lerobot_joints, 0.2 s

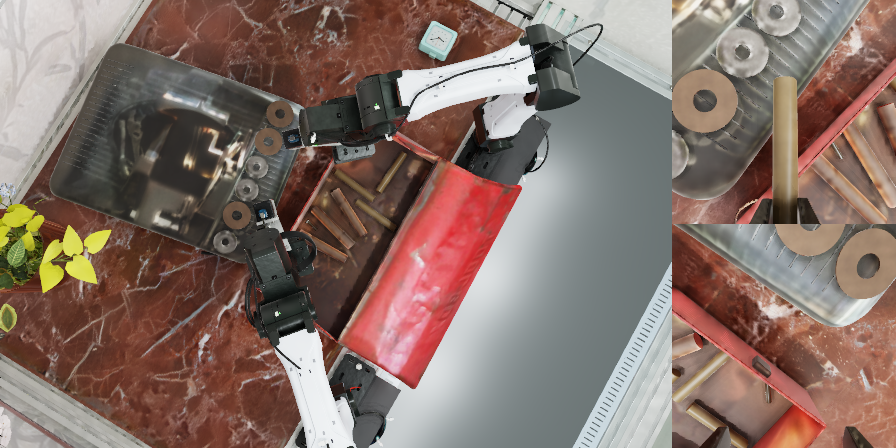R joints 41 86 72 -64 10 -4, 248 -128 159, 28 2 -96, 67 -72 18, 62. L joints -39 73 52 -36 3 4, 245 91 145, 39 -40 -83, -70 -72 2, 13. Camera 102 123 1292, 6 -10 -99, -86 -51 0
{"right_j1.pos": 40.9, "right_j2.pos": 85.6, "right_j3.pos": 72.2, "right_j4.pos": -64.0, "right_j5.pos": 9.8, "right_j6.pos": -4.1, "right_grip.pos": 66, "left_j1.pos": -39.4, "left_j2.pos": 72.6, "left_j3.pos": 51.9, "left_j4.pos": -35.7, "left_j5.pos": 3.1, "left_j6.pos": 3.5, "left_grip.pos": 14}

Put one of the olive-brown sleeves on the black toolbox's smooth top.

{"right_j1.pos": 46.2, "right_j2.pos": 85.0, "right_j3.pos": 70.0, "right_j4.pos": -61.2, "right_j5.pos": 14.1, "right_j6.pos": 11.6, "right_grip.pos": 65, "left_j1.pos": -33.6, "left_j2.pos": 69.8, "left_j3.pos": 53.5, "left_j4.pos": -39.2, "left_j5.pos": -0.1, "left_j6.pos": -0.1, "left_grip.pos": 0}
